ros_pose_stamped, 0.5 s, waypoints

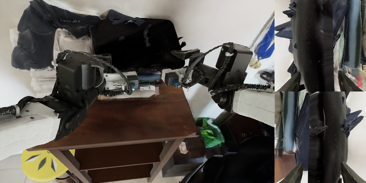R 448 -200 198, 80 53 -27, 31 1 95, 66. L 439 15 200, 90 -35 -28, -29 0 -96, 64. Camera 54 -7 554, 61 -13 -78, -12 -99 7
right_pose: {position: {x: 0.4481, y: -0.1998, z: 0.1981}, orientation: {x: 0.433, y: 0.668, z: 0.555, w: 0.243}}
right_gripper: {position: 0.0656}
left_pose: {position: {x: 0.4390, y: 0.0146, z: 0.1995}, orientation: {x: -0.485, y: 0.635, z: -0.514, w: 0.313}}
left_gripper: {position: 0.0643}

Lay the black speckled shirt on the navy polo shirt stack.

right_pose: {position: {x: 0.4500, y: -0.1995, z: 0.2044}, orientation: {x: 0.423, y: 0.665, z: 0.562, w: 0.251}}
right_gripper: {position: 0.0654}
left_pose: {position: {x: 0.4392, y: 0.0166, z: 0.2015}, orientation: {x: -0.487, y: 0.633, z: -0.512, w: 0.316}}
left_gripper: {position: 0.0659}
